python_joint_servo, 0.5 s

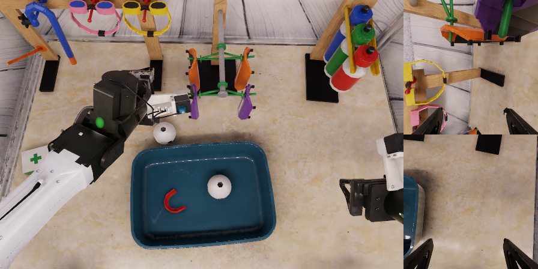R joints -11 61 64 -63 -9 -14, 252 -329 218, 52 6 -85, 10 -100 -1, 87. L joints -24 98 73 -8 -8 73, 471 120 199, 81 -21 -55, -57 -5 -82, 77. Camera 154 -4 754, 34 1 -94, 2 -100 0
right.servo_j([-0.190, 1.060, 1.114, -1.108, -0.149, -0.250])
right.gripper.move(0.087)
left.servo_j([-0.424, 1.710, 1.271, -0.144, -0.147, 1.278])
left.gripper.move(0.077)

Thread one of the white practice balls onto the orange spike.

right.gripper.move(0.088)
left.servo_j([-0.487, 1.590, 1.204, -0.372, 0.024, 1.092])
left.gripper.move(0.084)
